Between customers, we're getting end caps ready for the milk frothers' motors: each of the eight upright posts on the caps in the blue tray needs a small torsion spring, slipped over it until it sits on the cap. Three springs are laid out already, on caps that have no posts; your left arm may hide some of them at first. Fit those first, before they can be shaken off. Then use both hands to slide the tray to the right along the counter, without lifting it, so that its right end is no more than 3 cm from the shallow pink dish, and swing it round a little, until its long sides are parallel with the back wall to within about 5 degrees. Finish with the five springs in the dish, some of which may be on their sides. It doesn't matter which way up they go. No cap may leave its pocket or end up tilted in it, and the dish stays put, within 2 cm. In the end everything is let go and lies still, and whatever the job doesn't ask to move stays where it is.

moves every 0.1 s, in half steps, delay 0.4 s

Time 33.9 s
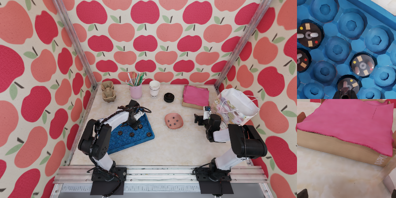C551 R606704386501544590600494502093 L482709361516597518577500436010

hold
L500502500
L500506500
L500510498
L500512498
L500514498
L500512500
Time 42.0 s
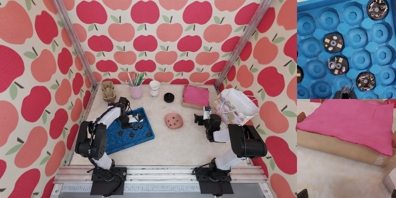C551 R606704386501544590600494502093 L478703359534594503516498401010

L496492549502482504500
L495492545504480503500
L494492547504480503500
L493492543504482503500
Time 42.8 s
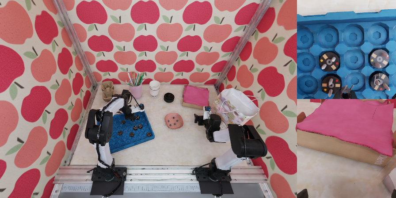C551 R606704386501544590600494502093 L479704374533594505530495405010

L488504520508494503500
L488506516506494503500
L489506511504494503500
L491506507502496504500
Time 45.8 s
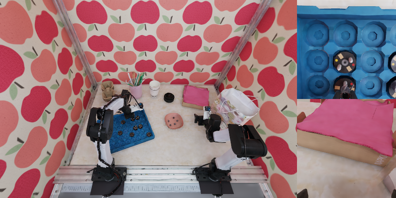C551 R606704386501544590600494502093 L477708378531595510536498407010

L500506500
L500506500
L500506500
L500506498
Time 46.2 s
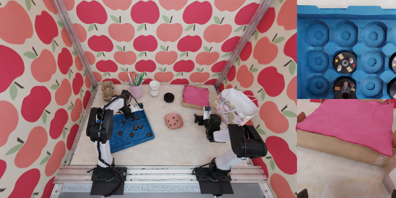C551 R606704386501544590600494502093 L477708378531595510536498407010

L500506498
L500506498
hold
hold
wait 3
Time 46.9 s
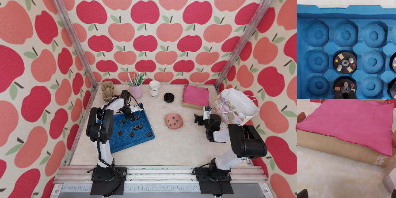C551 R606704386501544590600494502093 L477709378531595510536498407010

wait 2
L500504498
L500506498
L500510498
L500512498
L502512500
L502512502
L502512502
L502512502
L502508502502500500507
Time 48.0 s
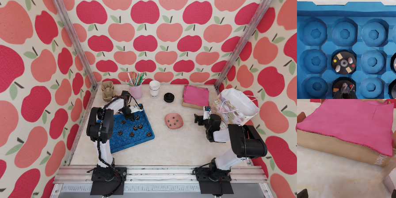C551 R606704386501544590600494502093 L477710378531595509535498407010

L502502502502500500507
L502500502502500500506
hold
hold
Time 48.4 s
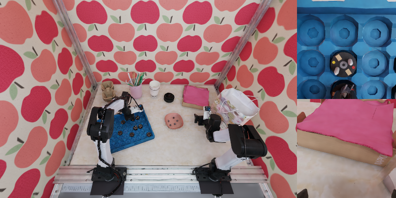C551 R606704386501544590600494502093 L477713378531595509535498407011

hold
L502488500
L502480500
L500452500
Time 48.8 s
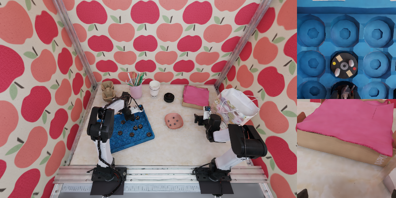C551 R606704386501544590600494502093 L477713378531595510535498407016

L500426500
L490424499502486500512
L477434495506470499512
L455450479504458500507
L436466470502450500500
L428480472502448502500
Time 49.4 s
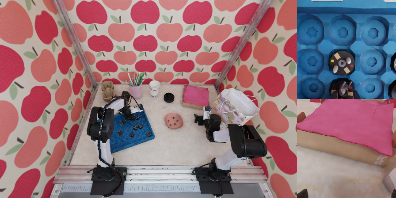C551 R606704386501544590600494502093 L477709378531595508536497407022

L435486480504452502500
L448488490506460501500
L459488497508462501500
L466488500508464503500
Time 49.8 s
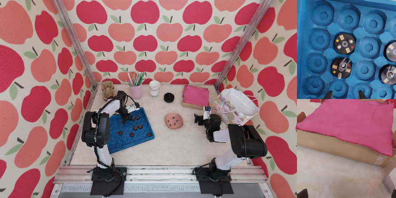C551 R606704386501544590600494502093 L470705373529595513551496414028

L470488502508466503500
L477484507508474503500
L481488510508482503500
L485494512508488503500
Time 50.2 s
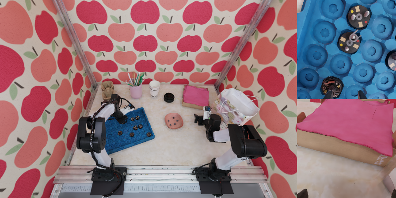C551 R606704386501544590600494502093 L463706369526595517567495426028

L487498510508492503500
L487500510506492501500
L487500512506494501500
L489496511506494501500
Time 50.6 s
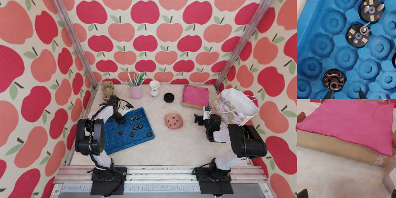C551 R606704386501544590600494502093 L460707368523595520574496433028

L493496509506496501500
L495496507504496502500
L495494507504496502500
L495492507504496502500
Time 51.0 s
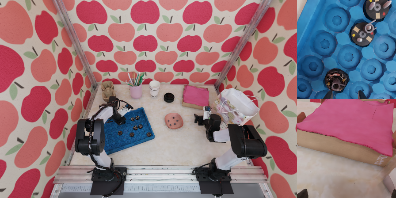C551 R606704386501544590600494502093 L459708369523595522575497434028

L495492507
L495494507
L495494505
L497494504
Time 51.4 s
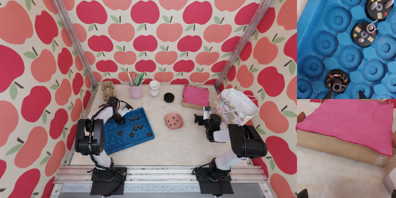C551 R606704386501544590600494502093 L459709369523595522575497434028

L496494502
L498494502
L500494500
L500496500
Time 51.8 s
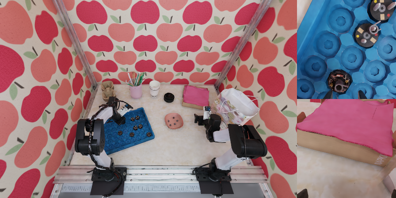C551 R606704386501544590600494502093 L459709369522595523576498435028

hold
hold
hold
hold
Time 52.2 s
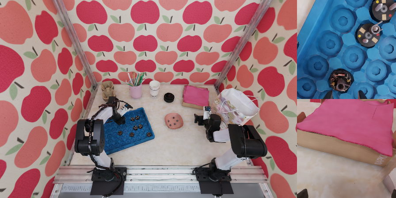C551 R606704386501544590600494502093 L458708370522595524576499436028

L498508500
L494516501
L496526500
L498534500
L500534502
L502530504
L502524504
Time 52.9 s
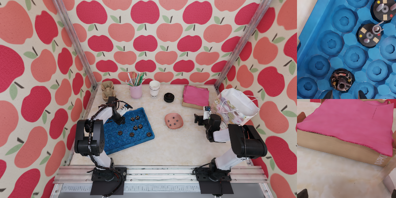C551 R606704386501544590600494502093 L458708370522594525577499436028

L502520502
L502518500
L502520496
L502516496
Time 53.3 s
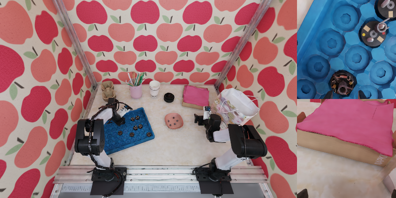C551 R606704386501544590600494502093 L458711370522594526577500436028

L502510496
L502502500500502500480
L502500500500502500480
L502500500500502500489
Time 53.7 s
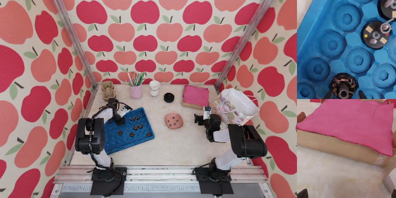C551 R606704386501544590600494502093 L458713370522594525577499436028

L502500500500502500492
L502500500500500500492
L502500500500500500492
L502492500
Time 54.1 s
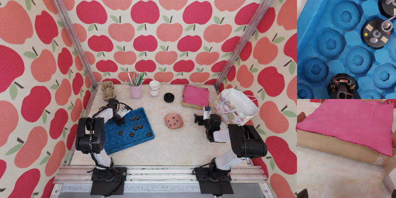C551 R606704386501544590600494502093 L458713370522594525577499436017

L502482500
L500454500
L500424500
L528420515502492500490
L552428528504484500490
L553452524502480500490
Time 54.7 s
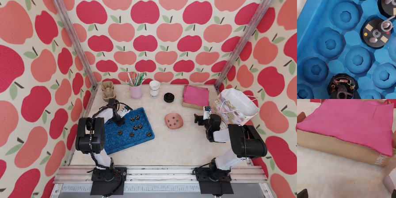C551 R606704386501544590600494502093 L458713369522595524577498436017

L551474520500476500490
L535486522500472502490
L531490524500474502490
L530490529502476502490
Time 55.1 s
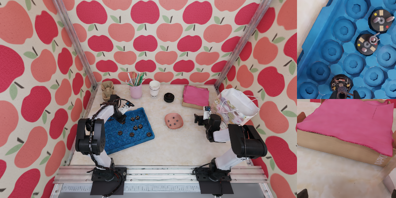C551 R606704386501544590600494502093 L462705372522595525577499437017

L524486531504480502490
L516484530506482501490
L509488527508486499490
L507494521508490499490
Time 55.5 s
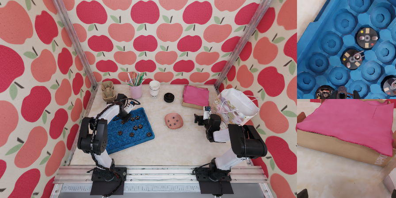C551 R606704386501544590600494502093 L470706373519595523583498444017

L506498519508492499490
L506506515506494501490
L507510509
L505510505
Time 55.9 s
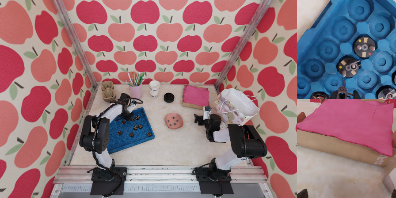C551 R606704386501544590600494502093 L472706375517595525585498448017

L503504506
L501500506
L499498506
L501498506
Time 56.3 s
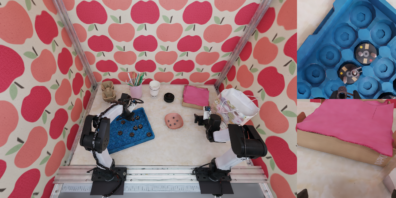C551 R606704386501544590600494502093 L473707376517595526586499449017

L500498504
hold
hold
hold
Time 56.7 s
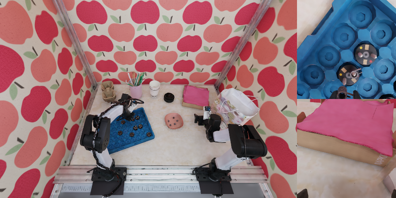C551 R606704386501544590600494502093 L473707376517595527586499449017

hold
hold
hold
L502504500
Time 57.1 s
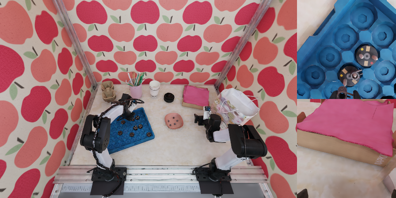C551 R606704386501544590600494502093 L473707376516595528587500450017

L504508500
L506510499
L504510500
L502508500
L500508500
L500508500
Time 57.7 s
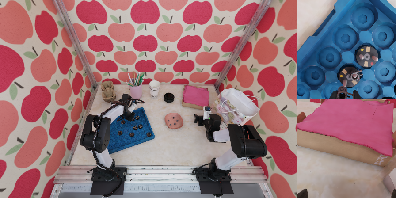C551 R606704386501544590600494502093 L473708376516595528587500450017

L500508500
L500510500
L500510500
L500508500
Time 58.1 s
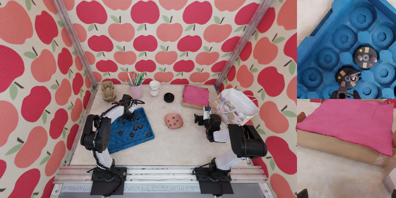C551 R606704386501544590600494502093 L474708376516595528587500450017

L500506500
hold
hold
hold
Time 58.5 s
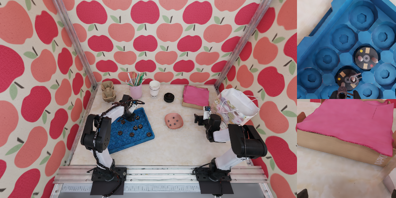C551 R606704386501544590600494502093 L474709376516595528587500450017

hold
hold
hold
L500502498
L500506498
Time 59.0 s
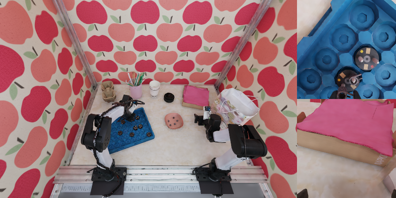C551 R606704386501544590600494502093 L474710376516595528587500450017

L500508498
L500510498
L500508500
L500510502
L500508502
L500510502
L500506502500500500514
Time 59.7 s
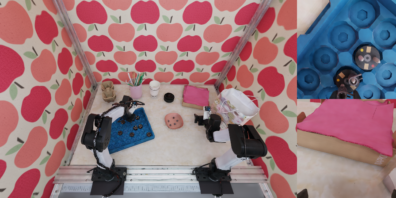C551 R606704386501544590600494502093 L473711376516595528587500450017

L500502504500500500508
L500500504500500500505
L502496504
L500494504
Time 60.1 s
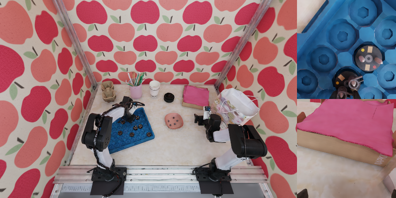C551 R606704386501544590600494502093 L473713376516595527587500450018

L502494504
L502494504
R477482497492496499460 L500486504
R455462495486494498460 L500478504
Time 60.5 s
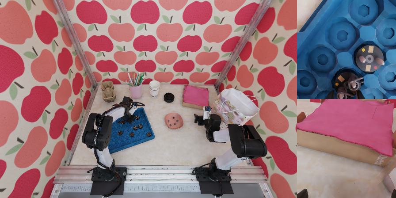C551 R606704386501544590600494502093 L473714375516595527587500450024

R457458497486494498472 L500478504
R445470497486496498492 L500458504
R440508485476500499500 L500442504
R425526477469500498500 L500426504
R419512480474500499500 L487434494504490498522
